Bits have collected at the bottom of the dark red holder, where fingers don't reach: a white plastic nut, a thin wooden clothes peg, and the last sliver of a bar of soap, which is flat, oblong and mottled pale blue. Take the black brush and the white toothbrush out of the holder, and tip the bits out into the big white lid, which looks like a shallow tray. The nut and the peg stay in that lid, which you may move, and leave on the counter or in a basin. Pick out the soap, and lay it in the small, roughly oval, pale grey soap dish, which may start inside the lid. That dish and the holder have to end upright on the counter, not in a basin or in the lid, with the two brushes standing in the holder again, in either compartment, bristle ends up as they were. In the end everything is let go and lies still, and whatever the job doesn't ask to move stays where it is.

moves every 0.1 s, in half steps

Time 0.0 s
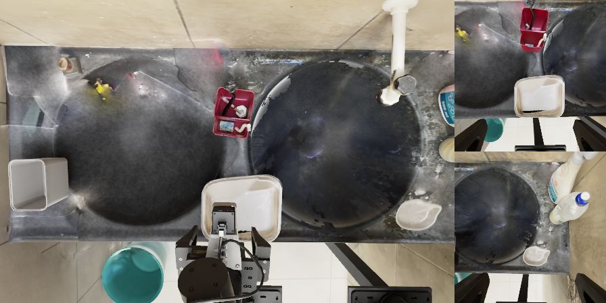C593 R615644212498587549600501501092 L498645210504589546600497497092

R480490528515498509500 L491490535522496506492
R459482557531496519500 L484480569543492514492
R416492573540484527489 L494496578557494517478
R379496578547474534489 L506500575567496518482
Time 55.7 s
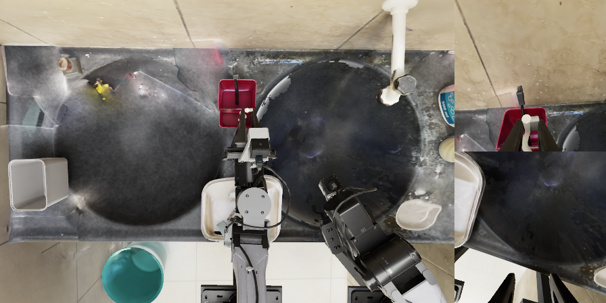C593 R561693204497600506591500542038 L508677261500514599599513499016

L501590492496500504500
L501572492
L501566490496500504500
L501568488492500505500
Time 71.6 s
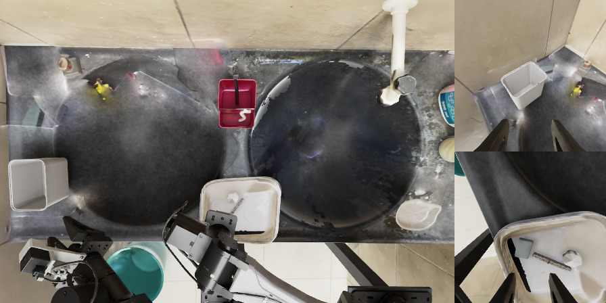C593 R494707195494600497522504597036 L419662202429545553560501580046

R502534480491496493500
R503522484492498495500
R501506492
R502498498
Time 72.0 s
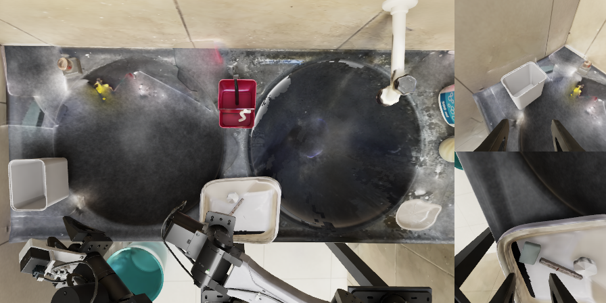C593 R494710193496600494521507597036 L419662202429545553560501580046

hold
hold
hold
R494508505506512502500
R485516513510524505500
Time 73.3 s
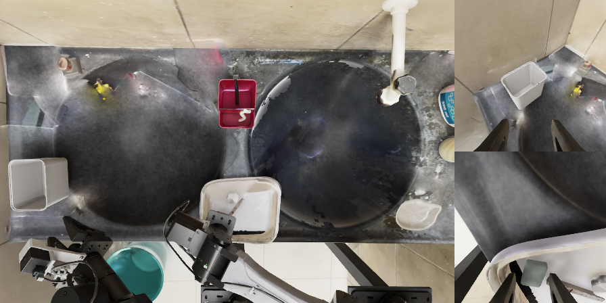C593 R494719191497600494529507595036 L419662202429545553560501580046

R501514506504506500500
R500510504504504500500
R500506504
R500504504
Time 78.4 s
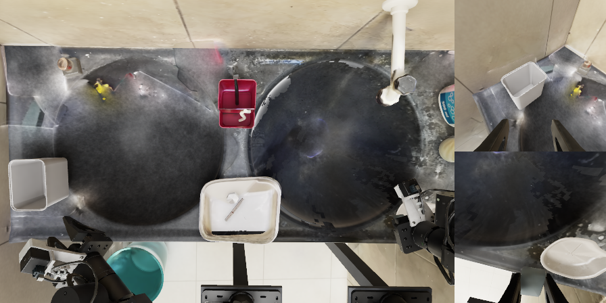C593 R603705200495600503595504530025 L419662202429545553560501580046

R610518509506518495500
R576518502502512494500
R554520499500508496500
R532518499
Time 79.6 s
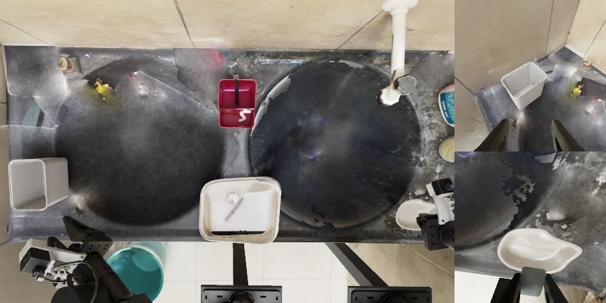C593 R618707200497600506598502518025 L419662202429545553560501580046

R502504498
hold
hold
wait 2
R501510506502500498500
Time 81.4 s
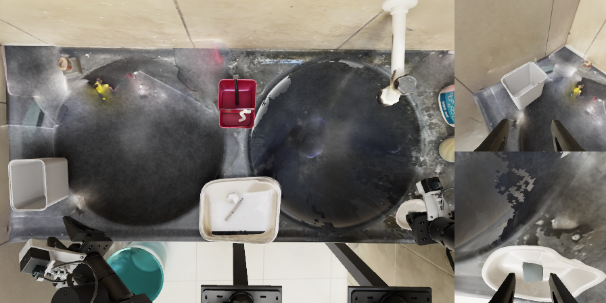C593 R619717199498600505598501518037 L419662202429545553560501580046

R498498504
R498498504
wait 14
R495482484492500503500
R489466463483500507500
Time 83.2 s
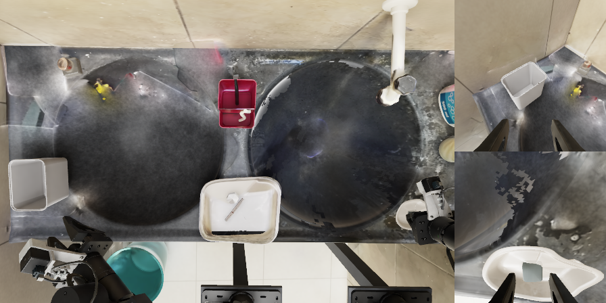C593 R619716200498600505598501517037 L419662202429545553560501580046

R485436467487496509500
R479414468491490511500
R472388472505484510500
R462374469515478511500
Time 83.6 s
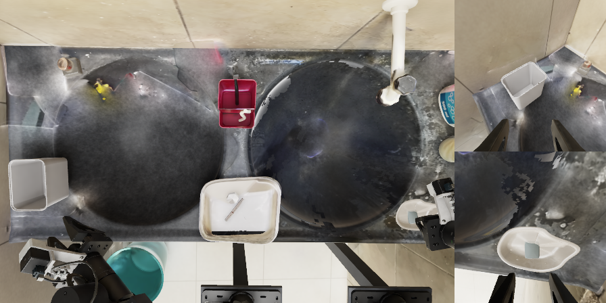C593 R619706200498600505598501519037 L419662202429545553560501580046

R455384462519476512500
R453400460519476512500
R465432467513482509500
R476452478509488507500
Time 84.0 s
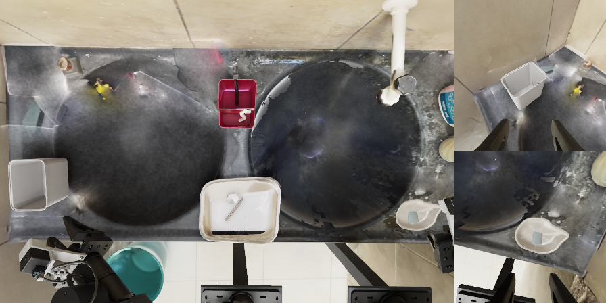C593 R615689199496598518596499527037 L419662202429545553560501580046

R481474482505492506500
R483484487503492506500
R485488487501492506500
R485488487501492506500
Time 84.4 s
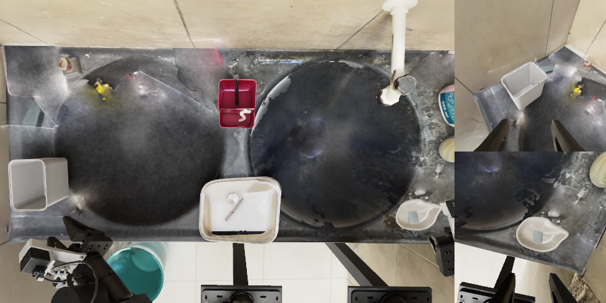C593 R615687198496598519596498528037 L419662202429545553560501580046

R485488489501492506500
R485488489501494506500
R489488491504494504500
R493492493
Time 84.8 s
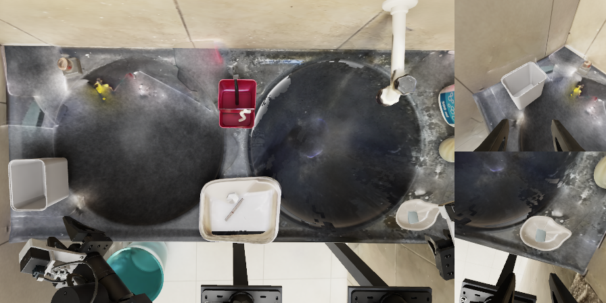C593 R613686197494598520595500530037 L419662202429545553560501580046

R494496498
hold
hold
hold
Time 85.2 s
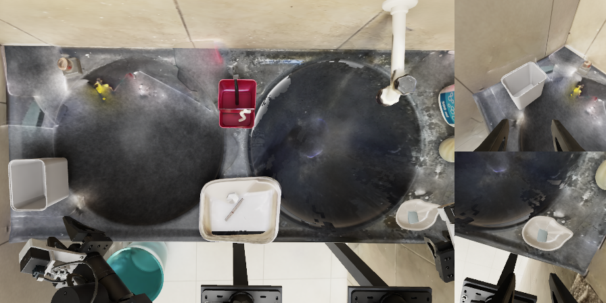C593 R613685196493598520595501531037 L419662202429545553560501580046

hold
hold
hold
hold
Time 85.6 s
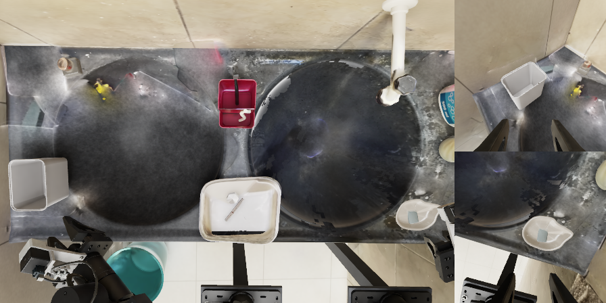C593 R613685196493598520595501531037 L419662202429545553560501580046

hold
hold
hold
hold
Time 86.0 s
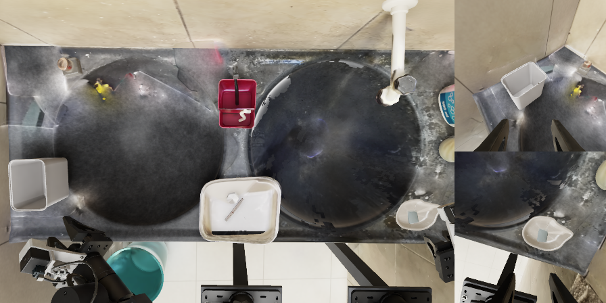C593 R613685196493598520595501531037 L419662202429545553560501580046

hold
hold
hold
hold
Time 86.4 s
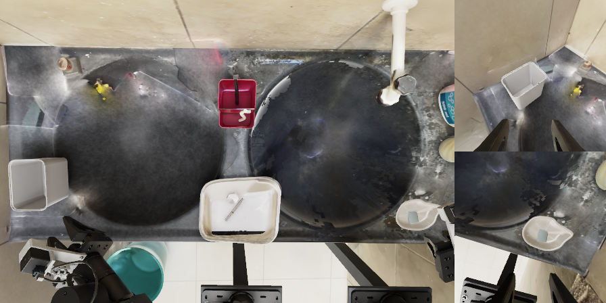C593 R613685196493598520595501531037 L419662202429545553560501580046

done
